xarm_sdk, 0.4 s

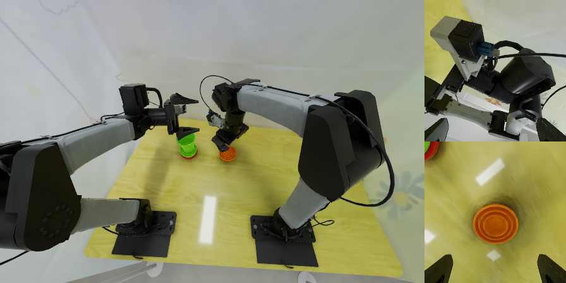R 283 -55 96, 4 5 -100, 76 -65 0, 91. L 287 63 238, 11 -99 -6, 46 0 89, 92. Camera -45 -15 575, 57 5 -82, 5 -100 -3
right.set_servo_cartesian([282.7, -54.7, 95.7, -180.0, -3.6, 49.5])
right.set_gripper_position(840)
left.set_servo_cartesian([286.7, 62.9, 237.7, 93.8, 27.1, 8.1])
left.set_gripper_position(847)

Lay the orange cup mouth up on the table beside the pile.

finish()
